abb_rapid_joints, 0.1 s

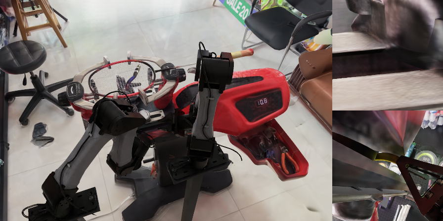R joints -29 99 13 6 -62 76, 213 -170 913, 49 74 -45, -86 36 -36, 28. L joints -68 143 36 70 -53 -31, 260 -48 843, 92 -15 -36, -17 -98 -2, 29. Camera -367 23 1752, 59 -22 -77, -35 -94 0
T_ROB_R: MoveAbsJ [-28.8,99.0,12.6,5.7,-61.8,75.9], vmax, fine, tool0;
T_ROB_R: g_MoveTo 27.6;
T_ROB_L: MoveAbsJ [-67.9,143.4,36.1,70.1,-53.2,-30.7], vmax, fine, tool0;
T_ROB_L: g_MoveTo 28.6;

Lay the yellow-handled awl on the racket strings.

T_ROB_R: g_MoveTo 27.4;
T_ROB_L: MoveAbsJ [-70.4,143.1,34.7,69.3,-54.7,-33.3], vmax, fine, tool0;
T_ROB_L: g_MoveTo 17.0;
